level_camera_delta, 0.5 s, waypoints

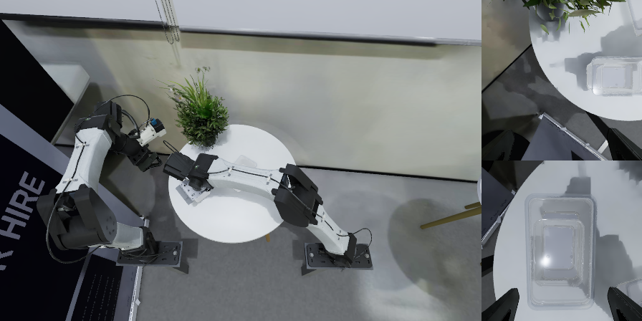R -164 803 347, -20 94 28, 76 -3 65, 88. L -312 724 428, 32 91 25, 64 -2 -77, 90. Camera 886, -2 87 48, 100 2 0

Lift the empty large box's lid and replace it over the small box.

R556423511503502507504 L500500500500500500501
